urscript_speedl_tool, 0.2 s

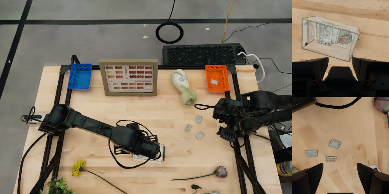R 309 891 248, -28 95 -14, -32 -22 -92, 55. L -43 925 175, 13 98 15, -98 15 -11, 45. Camera 1047, -1 91 40, 100 1 0

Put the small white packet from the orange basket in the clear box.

speedl(in_tool([-0.009, -0.052, -0.004, 0.03, 0.01, 0.01]), a=5) # right
rq_move(78) # right
speedl(in_tool([-0.028, 0.031, -0.032, 0.16, 0.03, 0.02]), a=5) # left
rq_move(110) # left
